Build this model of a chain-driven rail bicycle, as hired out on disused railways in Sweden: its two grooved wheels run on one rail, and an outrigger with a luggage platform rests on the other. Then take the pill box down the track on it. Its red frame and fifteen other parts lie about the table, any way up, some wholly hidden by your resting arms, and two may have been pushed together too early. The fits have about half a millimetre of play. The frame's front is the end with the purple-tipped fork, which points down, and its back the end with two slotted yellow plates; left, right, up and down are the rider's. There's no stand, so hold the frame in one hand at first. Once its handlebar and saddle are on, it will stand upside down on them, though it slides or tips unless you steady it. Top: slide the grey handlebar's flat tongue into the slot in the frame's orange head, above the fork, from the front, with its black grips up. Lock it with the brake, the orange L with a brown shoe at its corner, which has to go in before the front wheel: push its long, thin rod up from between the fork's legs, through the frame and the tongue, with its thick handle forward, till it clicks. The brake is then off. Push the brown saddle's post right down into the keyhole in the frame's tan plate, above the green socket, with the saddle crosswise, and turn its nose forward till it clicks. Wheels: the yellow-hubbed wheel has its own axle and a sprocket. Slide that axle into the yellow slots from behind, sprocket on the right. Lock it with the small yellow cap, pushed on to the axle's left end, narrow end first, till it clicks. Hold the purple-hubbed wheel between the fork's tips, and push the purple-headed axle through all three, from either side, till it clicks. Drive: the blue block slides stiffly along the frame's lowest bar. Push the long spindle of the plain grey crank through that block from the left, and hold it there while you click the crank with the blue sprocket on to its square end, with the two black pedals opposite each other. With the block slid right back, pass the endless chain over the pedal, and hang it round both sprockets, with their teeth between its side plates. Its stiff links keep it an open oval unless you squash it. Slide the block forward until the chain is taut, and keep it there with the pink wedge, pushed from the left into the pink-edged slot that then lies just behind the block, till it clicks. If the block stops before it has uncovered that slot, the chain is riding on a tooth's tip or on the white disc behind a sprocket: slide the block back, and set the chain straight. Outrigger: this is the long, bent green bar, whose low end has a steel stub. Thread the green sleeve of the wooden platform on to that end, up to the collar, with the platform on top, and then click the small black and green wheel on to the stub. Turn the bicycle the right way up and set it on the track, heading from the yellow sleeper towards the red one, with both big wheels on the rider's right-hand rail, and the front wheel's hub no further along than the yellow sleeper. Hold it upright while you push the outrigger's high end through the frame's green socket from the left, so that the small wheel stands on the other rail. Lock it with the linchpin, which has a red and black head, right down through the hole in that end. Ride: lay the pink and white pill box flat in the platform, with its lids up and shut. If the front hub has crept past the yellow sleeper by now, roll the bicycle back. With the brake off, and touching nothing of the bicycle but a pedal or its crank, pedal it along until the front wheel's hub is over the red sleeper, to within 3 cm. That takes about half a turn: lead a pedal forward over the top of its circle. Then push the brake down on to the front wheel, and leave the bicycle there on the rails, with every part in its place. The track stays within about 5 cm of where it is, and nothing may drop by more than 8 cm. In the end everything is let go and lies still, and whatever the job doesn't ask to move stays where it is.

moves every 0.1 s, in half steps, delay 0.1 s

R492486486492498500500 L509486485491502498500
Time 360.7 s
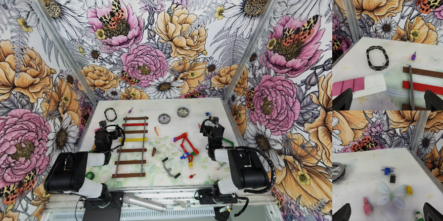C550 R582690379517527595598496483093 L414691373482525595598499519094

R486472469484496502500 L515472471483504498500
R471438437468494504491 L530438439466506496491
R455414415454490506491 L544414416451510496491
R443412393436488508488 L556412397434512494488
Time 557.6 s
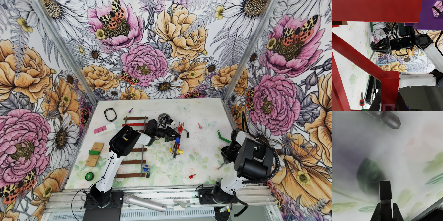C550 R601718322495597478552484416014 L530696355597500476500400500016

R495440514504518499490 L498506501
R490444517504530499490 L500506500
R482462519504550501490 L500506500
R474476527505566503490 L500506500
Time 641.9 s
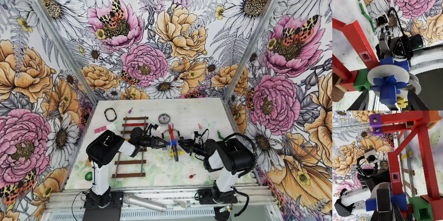C550 R525691345408507540503599488014 L510691340599506490502405470050

hold
L490496501
L480496503
L459494502
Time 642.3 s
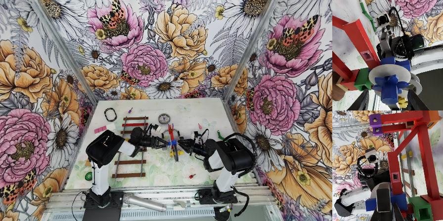C550 R525691345408507540503599488014 L510691340599506490503404471050

L439498503
L426500503
L426500501
R500496500502500501532 L435504519502498501500
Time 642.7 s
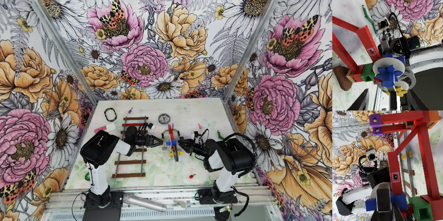C550 R525691345408507540503599488014 L501690343600506493503405470050

R500496500504500499532 L444508537507492504500
R500496500504500499525 L456514578515476511500
L463514613524464514500
R500508500 L460516641530454521494
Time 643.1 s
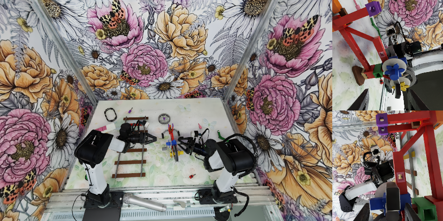C550 R525689345408505540502600491045 L492691351600508501508406466050

R500510500 L453526653532448527494
R509510496 L439542654527446534493
R520510491 L428556653525446539500
R541508483 L415566648520446546495
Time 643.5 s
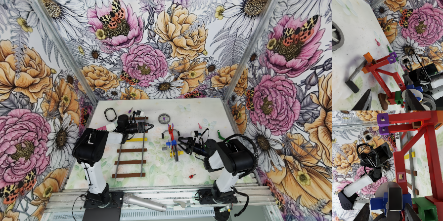C550 R525689344408505540502600492045 L485688374595515527527417451043

R559506472 L403568643519446551500
R558504470 L390566634517448558495
R547504467496494499500 L380566626516450560500
R531504477491494496500 L369566615511454565495
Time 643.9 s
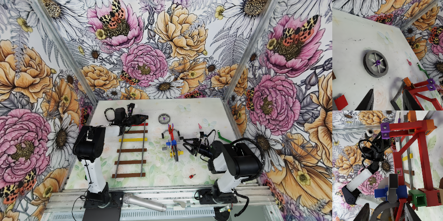C550 R533688343410505542502600493045 L471692395580530553557433452037

R525502485488498495500 L358568605508456570500
R531482492482504486495 L353574588502460572500
R541470500472512480495 L350580576500464572500
R538462519475512469494 L360592557495470567500
